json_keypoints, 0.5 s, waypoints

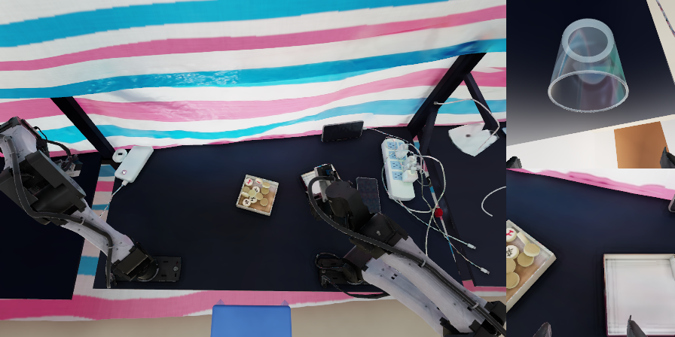R 200 -193 144, 72 27 -64, 36 -93 1, 49. L 182 610 115, -44 24 -87, -50 -87 1, 91. Camera -119 -19 898, 46 1 -89, 1 -100 -1
{"right": {"points": [114.5, -226.5, 221.6, 187.7, -161.2, 144.3, 212.9, -225.8, 144.7]}, "left": {"points": [234.7, 581.1, 219.3, 154.7, 561.3, 115.9, 209.8, 658.0, 114.6]}}

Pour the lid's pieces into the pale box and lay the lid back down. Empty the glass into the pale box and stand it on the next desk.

{"done": true}
